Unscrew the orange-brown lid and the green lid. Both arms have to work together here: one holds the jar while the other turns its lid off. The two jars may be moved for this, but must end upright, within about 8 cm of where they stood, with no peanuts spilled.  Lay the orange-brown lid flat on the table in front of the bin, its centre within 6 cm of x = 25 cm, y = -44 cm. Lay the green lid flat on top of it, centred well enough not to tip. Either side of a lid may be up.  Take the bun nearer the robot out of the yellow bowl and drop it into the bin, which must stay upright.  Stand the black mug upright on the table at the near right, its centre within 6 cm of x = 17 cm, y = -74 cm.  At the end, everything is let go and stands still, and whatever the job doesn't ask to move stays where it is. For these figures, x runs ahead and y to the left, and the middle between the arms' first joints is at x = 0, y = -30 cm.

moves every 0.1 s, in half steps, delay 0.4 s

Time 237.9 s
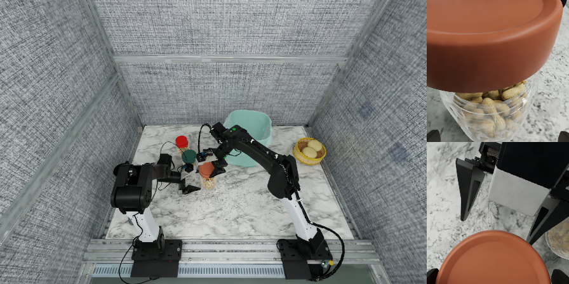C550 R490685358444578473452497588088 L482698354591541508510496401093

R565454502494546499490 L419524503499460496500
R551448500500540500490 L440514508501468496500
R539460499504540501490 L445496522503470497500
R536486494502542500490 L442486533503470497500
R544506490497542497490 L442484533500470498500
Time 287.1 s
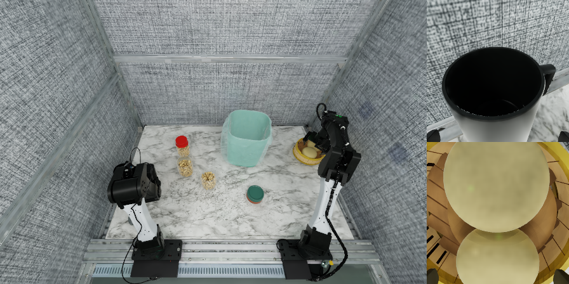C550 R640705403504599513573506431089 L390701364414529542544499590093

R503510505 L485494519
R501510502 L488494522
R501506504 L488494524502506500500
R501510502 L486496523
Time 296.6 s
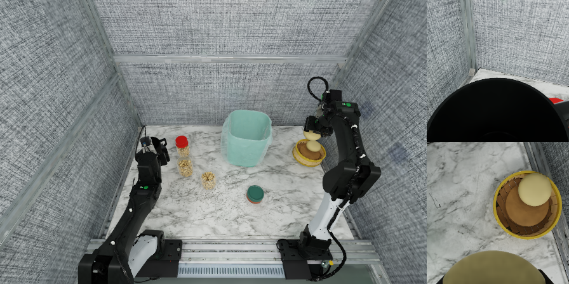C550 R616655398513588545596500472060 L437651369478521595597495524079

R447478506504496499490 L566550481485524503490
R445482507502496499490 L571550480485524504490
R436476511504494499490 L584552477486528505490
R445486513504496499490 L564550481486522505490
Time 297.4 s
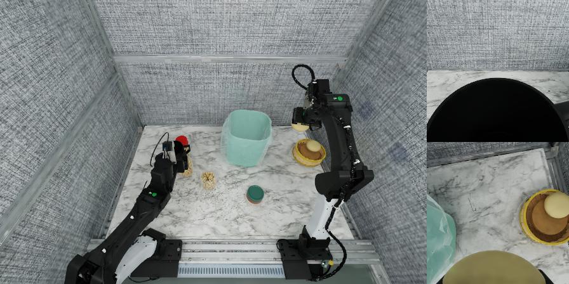C550 R595640400509582557599501484060 L463653364508523597600496493079

R441516523502494499490 L566544489490524506490
R440516528504494499490 L571538488493526504490
R430518532504494499490 L586532486495530503490
R441518533504496499490 L573528487495526503490
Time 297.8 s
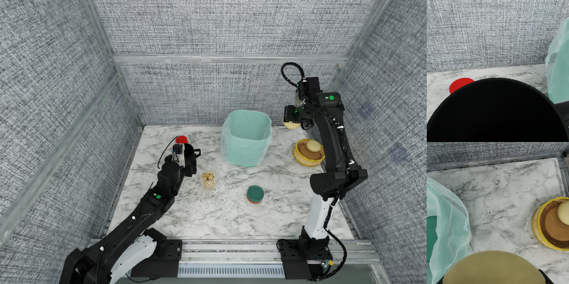C550 R585639400506581558599500490060 L474654361520524595598496480079

R436522536506494499490 L573524489495524503490
R436524536508494500490 L577518490498526501490
R427526538510492500490 L591514489500530502490
R436528534506494501490 L576508492500526500490
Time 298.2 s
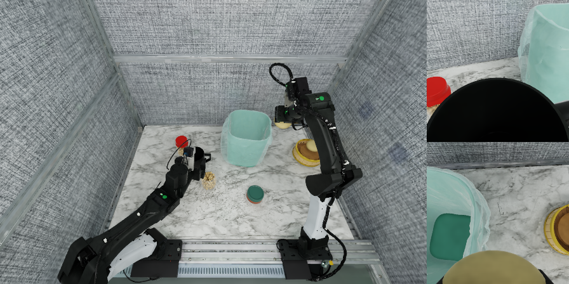C550 R574638401502579561600500497060 L485657359533526591594497466079

R437528532508494502490 L577502490500526498490
R436530536510496502490 L581498489500528498490
R427540538508494500490 L594500488500532498490
R439532532508494502490 L579504488500526500490
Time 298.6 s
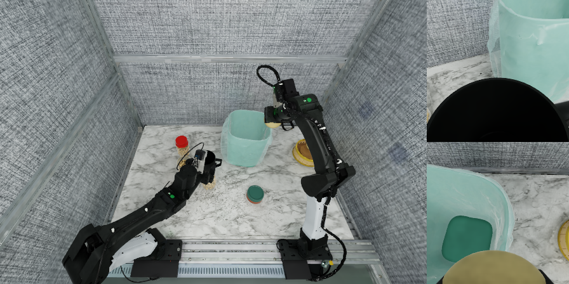C550 R563640403498577563600499504060 L497660356545529585589498454079

R449526533508496502490 L579508486500528500490
R461534532506500501490 L582510485500528500490
R463536532504500501490 L594510486500532500490
R470538530 L579508486500528498490
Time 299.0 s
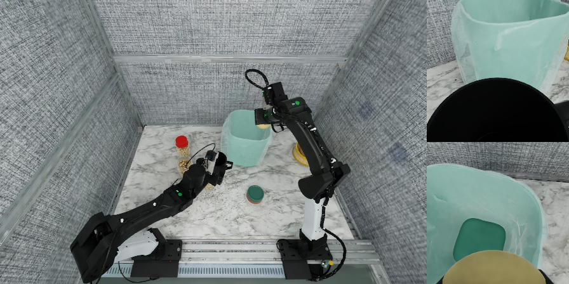C550 R553641404494575566599499510060 L509659354556528578581497442079

R475530525 L580508484500528498490
R484532525 L582508483500528498490
R492534525 L595508482500532498490
R492534523 L578510482500528500490
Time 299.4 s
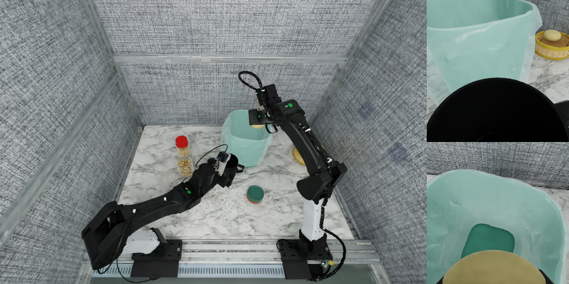C550 R548642406492573568599499513060 L521660352566529569573498431079

R492536523498504500534 L578514482500528500490
R492536523498504500534 L581516481500528500490
R493536521498504500523 L593518480500532500490
R493530519 L579518480498528500490
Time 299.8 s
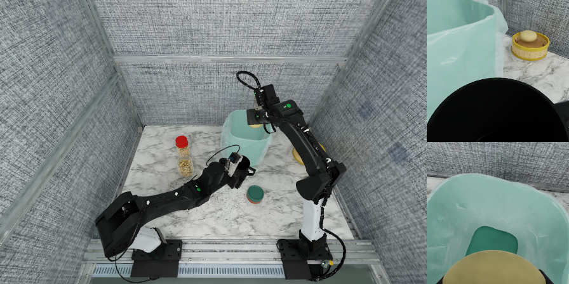C550 R547642406491572569599500513060 L533660350575528560563497422079

R496528517 L577518478498528500490
R496526517 L580518476500528500490
R494526515 L593520475500530500490
R496526516 L576524475500526502490
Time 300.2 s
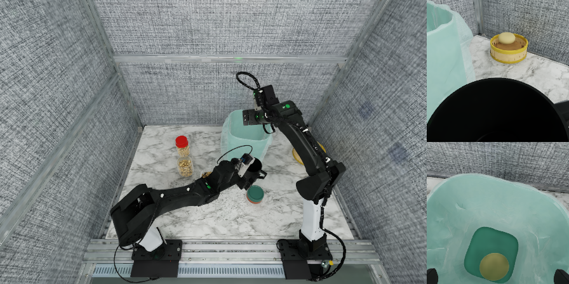C550 R547643407491572569599500513092 L545661348582528550552497415079

R502518499 L576528475498526501490
R509510482500504500500 L578530474498526501490
R515498465502504500500 L591532475498528501490
R512478468510502502500 L572534474497524503490
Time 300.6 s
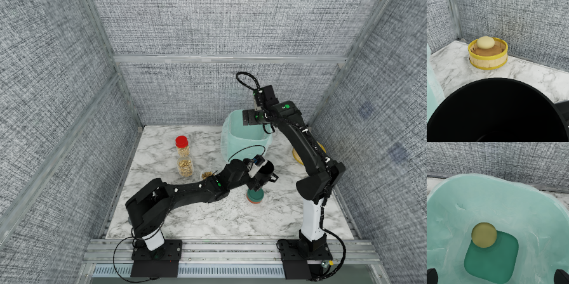C550 R547643407491572569599500513092 L557662346588527539542497409079

R516458461515502506500 L571538472497524505490
R518458451515504506500 L573542472497524505490
R523464440514504503500 L585544471497526505490
R517470455512504503500 L569552471496522507490
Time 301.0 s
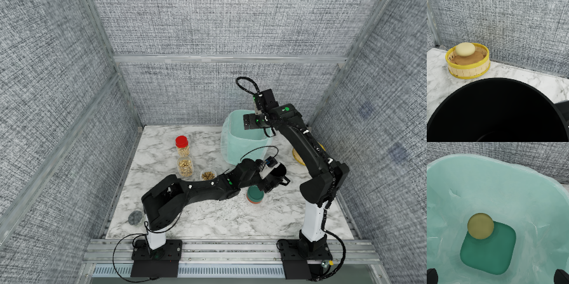C550 R549645401493574567599498513092 L570663343592526530531497405079

R517470457512504503500 L568560467493522511490
R519474455510504502500 L570564468493520513490
R522480444508504502500 L582564468493522511490
R519482455508504502500 L564562472493518511490
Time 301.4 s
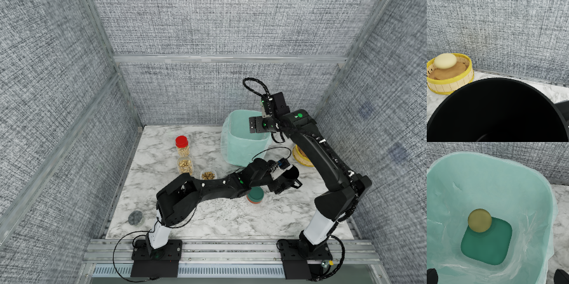C550 R553638391491569571599499513092 L582663341595523521522498402079

R517482465508504502500 L561570468493516511490
R512492474504504501500 L563576468495514513490
R510502476 L576576467495514511490
R508506483 L561574470495514511490
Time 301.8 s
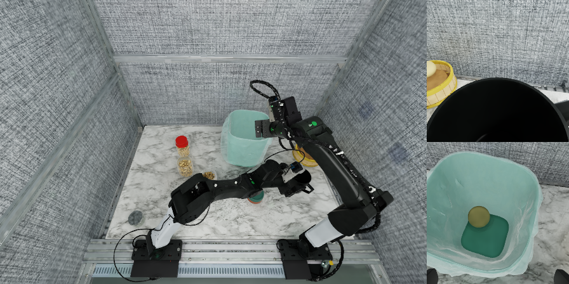C550 R556632382490565575599499514092 L594665337597523513514498401079

R506510491 L557582469493510513490
R502514499 L557588471493508513490
R500518502 L567590471495506513490
R499518504 L549584477495504513490
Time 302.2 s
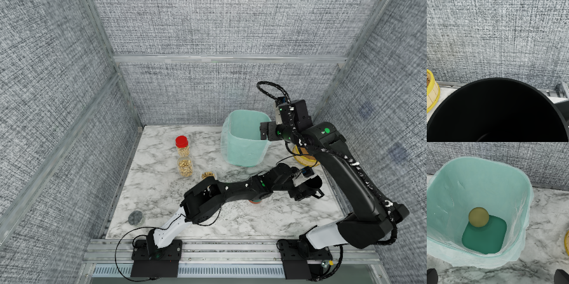C550 R558628377490563577599499514092 L605669333597522508508499400079

R499516504 L542596479492502515490
R499516504 L541606485492500515490
R499516504 L539600493495500511490
R499516504 L530612497495498513490
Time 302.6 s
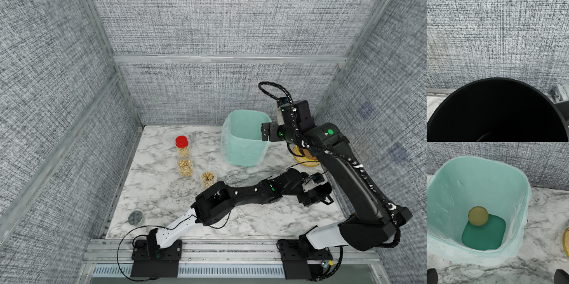C550 R559628376490563577599499514092 L615675329597522504504499400079

R499516504 L519620496492500515490
R499516504 L513612499493500513490
R499516504 L506602499493500511490
R499516504 L500592498494500509490
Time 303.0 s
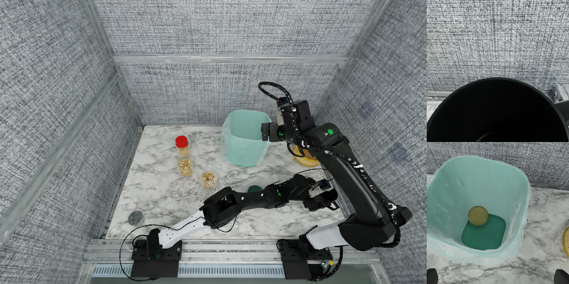C550 R559628376490563577599499514092 L621683327597523503503499400079

R499514504 L500580498496500507490
R499510504 L502570499
R499508504 L502568499
R499508504 L502556499
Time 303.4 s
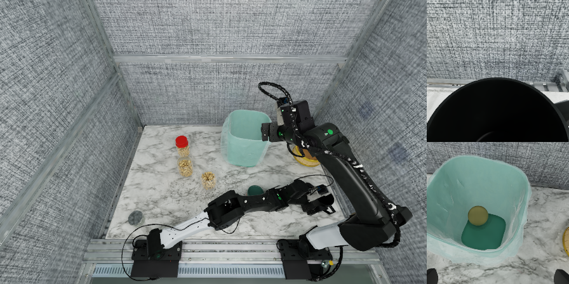C550 R559629376490563577599499513092 L623695327596527503504498400079

R499508504 L500548498
R499504506 L500538498496500501515
R499504506 L499538498496500501515
R499504506 L499538498497500503513
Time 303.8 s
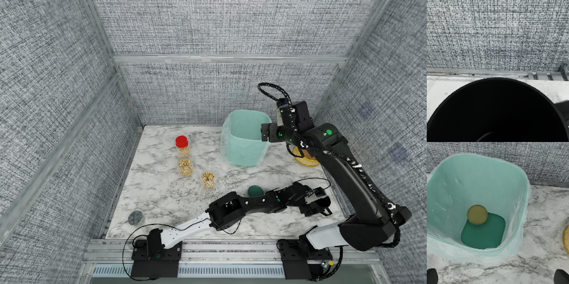C550 R559629376491564577599499512092 L623700327596528503504498400079

R499504504 L493566494493500513500
R499504506 L489586495491500520500
R499504506 L487594493490500524500
R497504503 L487596493490500524500
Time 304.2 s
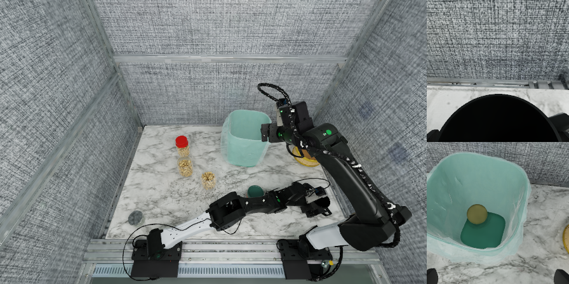C550 R559629376491564577599499512092 L624694328598520504504500400092

R499504504 L487598493490500524500
R499504504 L467592492490500524500
R499504506 L444588493489500526500
R499504506 L421582493489500528500
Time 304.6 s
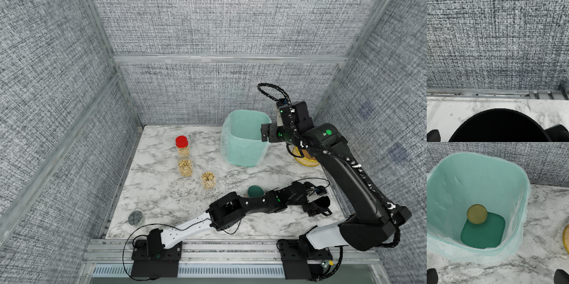C550 R559629376491564577599499512092 L625693328598517504504501400092

R499504506 L414546498491500520500
R497504503 L415500502492500515500
R499504504 L415478510493500513500
R499504506 L431490512493502513500
R499504504 L438500508494502517500
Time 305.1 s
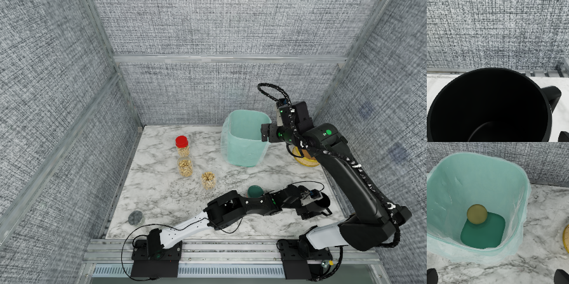C550 R559629376491564577599499512092 L616700325597525504504499400092

R499504504 L444522501492504525500
R499504506 L441542496490504533500
R499504504 L446548495488504532500
R497504503 L453560499488502532500
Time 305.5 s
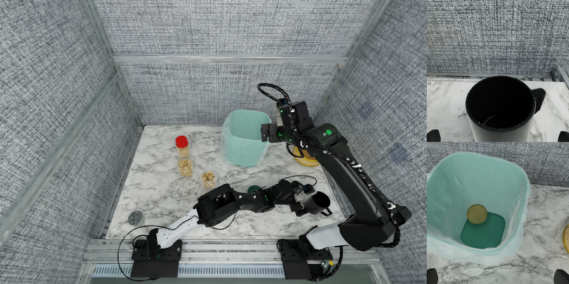C550 R559629376491564577599499512092 L608685328598519505505500400092

R499504504 L457570498488502534500
R499504506 L457580498487502536500
R499504504 L458584496487502536500
R497504503 L458578496488502534500
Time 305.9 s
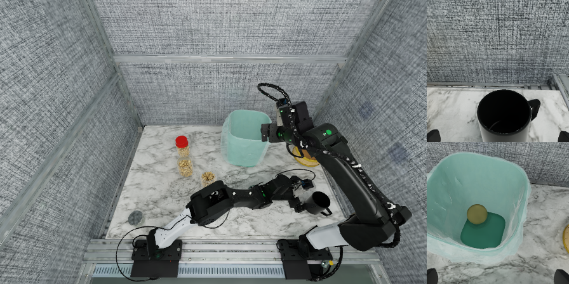C550 R559629376491564577599499512092 L604677328598519505505501400092

R497504503 L460574496488502532500
R499504504 L460572496488502532500
R497504505 L460574496488502532500
R499504504 L462578497486502532500
